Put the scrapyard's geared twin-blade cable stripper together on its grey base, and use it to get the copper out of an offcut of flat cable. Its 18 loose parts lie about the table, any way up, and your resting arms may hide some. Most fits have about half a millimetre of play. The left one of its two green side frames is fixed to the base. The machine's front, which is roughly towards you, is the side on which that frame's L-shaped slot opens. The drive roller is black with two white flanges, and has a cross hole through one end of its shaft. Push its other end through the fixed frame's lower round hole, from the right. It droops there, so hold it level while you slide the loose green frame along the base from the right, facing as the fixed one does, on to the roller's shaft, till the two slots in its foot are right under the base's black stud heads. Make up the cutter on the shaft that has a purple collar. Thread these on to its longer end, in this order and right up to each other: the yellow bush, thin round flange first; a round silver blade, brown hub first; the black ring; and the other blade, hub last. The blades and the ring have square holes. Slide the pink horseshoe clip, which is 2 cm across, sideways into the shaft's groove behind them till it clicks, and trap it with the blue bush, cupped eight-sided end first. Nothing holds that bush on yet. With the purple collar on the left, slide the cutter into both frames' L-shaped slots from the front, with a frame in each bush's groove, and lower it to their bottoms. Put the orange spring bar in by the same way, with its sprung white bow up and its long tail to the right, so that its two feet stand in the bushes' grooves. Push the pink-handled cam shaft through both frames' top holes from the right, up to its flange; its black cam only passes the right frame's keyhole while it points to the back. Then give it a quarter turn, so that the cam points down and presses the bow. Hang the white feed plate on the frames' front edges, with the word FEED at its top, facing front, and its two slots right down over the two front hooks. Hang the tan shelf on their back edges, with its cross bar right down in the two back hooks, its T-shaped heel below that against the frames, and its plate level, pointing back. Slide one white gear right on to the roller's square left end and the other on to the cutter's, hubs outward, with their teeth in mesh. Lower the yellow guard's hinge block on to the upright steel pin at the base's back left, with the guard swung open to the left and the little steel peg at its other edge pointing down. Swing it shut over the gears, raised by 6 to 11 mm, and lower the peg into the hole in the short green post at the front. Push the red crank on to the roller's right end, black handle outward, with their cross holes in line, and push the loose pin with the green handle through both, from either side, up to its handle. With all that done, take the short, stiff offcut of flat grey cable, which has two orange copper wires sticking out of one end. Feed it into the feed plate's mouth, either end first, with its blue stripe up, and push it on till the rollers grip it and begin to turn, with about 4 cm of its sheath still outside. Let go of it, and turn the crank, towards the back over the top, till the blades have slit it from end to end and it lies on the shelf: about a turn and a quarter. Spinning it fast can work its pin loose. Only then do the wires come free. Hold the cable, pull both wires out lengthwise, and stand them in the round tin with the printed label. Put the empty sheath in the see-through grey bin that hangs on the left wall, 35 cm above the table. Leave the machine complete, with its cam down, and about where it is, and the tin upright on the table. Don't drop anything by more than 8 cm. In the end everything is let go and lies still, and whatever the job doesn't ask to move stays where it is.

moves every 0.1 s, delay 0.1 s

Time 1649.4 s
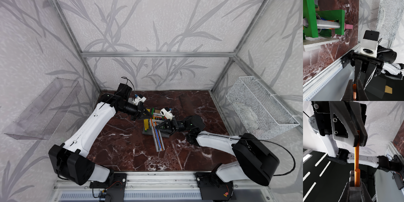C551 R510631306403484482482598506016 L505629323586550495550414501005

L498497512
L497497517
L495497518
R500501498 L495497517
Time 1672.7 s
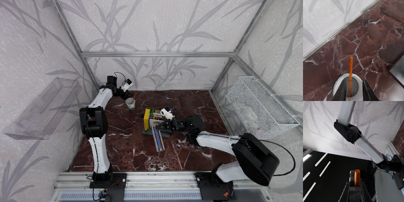C551 R510631306403484482482598506016 L465662395560565547565493425025

L516431488510501491500
L516436489509501491500
L521443483505501489500
L527447475500500487500
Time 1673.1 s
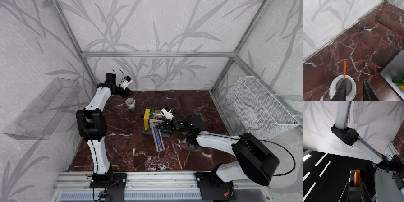C551 R510631306403484482482598506016 L469654390564562545566485427025

L526447474500500488500
L527441472500499487500
L527440470499499486500
L523445473500499487500
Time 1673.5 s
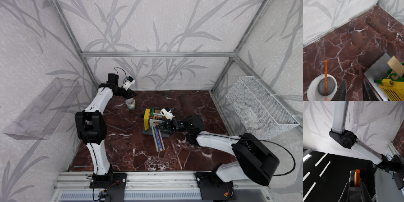C551 R510631306403484482482598506016 L477649381569561539566470431025

L524446471499499487500
L524447468497499487500
L521449471498499488500
L521448468497499488500
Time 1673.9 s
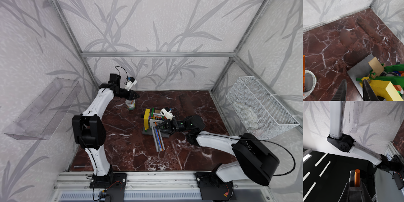C551 R510631306403484482482598506016 L484644372573560533564456437025

L522449466496499487500
L519453469497499488500
L520452466496499488500
L519452464495499488500
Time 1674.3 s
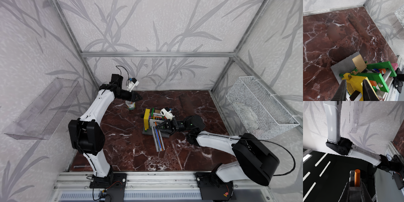C551 R510631306403484482482598506016 L489640362576559526562443446025

L516455468497499489500
L517454465496500488500
L517455462494499488500
L515458467496500489500
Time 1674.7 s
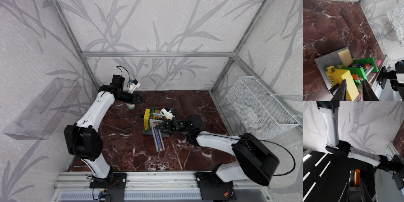C551 R510631306403484482482598506016 L493636354579558520560433455025

L515457464495500489500
L514457461494499489500
L512461467496499490500
L512460463494500490500
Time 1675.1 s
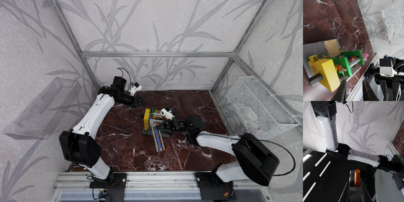C551 R510631306403484482482598506016 L497633343582556513557425467025

L512460461493500489500
L510464466495500490500
L509465465495500490500
L508464469496500491500
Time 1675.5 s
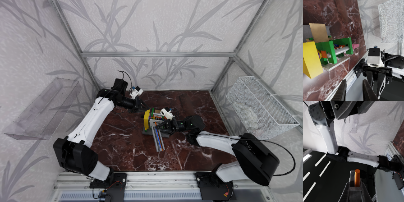C551 R510631306403484482482598506016 L500629334584554506554418479025

L507466470496500491500
L506467474498501492500
L505469477500501492500
L504470480501501492500
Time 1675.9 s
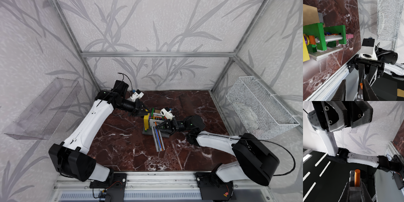C551 R510631306403484482482598506016 L501627327585552500552415491025

L504471481503501493500
L503471483504501493500
L503471484504501493500
L503472484504501493500
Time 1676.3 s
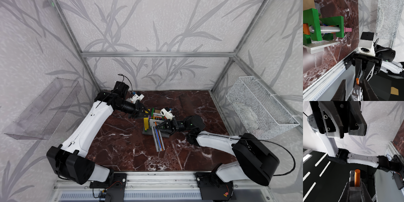C551 R510631306403484482482598506016 L502626323586552498551414496025

L503472484504501493500
L502473487506501493500
L502473490508501493500
L501474492509501493500
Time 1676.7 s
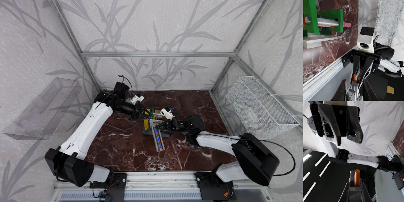C551 R510631306403484482482598506016 L502626321586551496551414499025

L501474494509501493500
L502473494510501493500
L502473495510501493500
L502474495510501493500
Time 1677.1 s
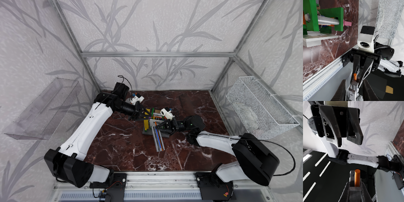C551 R510631306403484482482598506016 L502626321586551496551414500025

L502474495511502493500
L502473495511502493500
L502473496511502493500
L502473496511502493500
L502473496511502493500
L502473496511502493500
L502473496511502493500
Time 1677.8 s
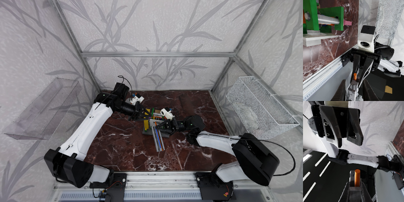C551 R510631306403484482482598506016 L502626321586550496550414501025

L501475497511501494500
L501480499509501495500
L501488501506500497500
L501494503504500499500
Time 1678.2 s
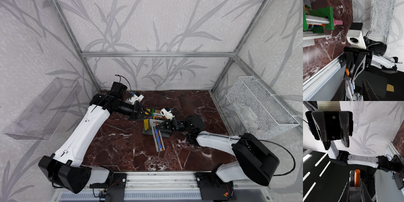C551 R510631306403484482482598506016 L503621319589546498546412494025

L501495503503500499500
L500496503
L500496503
L500496503
L501496502
L501496502
L501496502
